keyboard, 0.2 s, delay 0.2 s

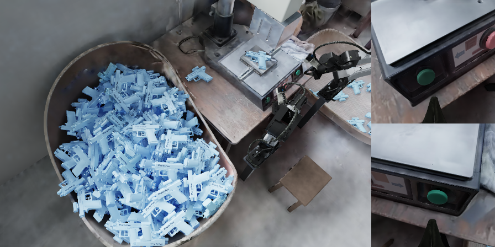R 725 1239 979, -52 78 35, 55 0 83, 0. L 506 1252 773, -18 66 73, 98 4 21, 0. Camera 1319, 0 89 46, 100 0 0

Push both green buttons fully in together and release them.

R> a3 f4 w2 L> a2 f4 w3
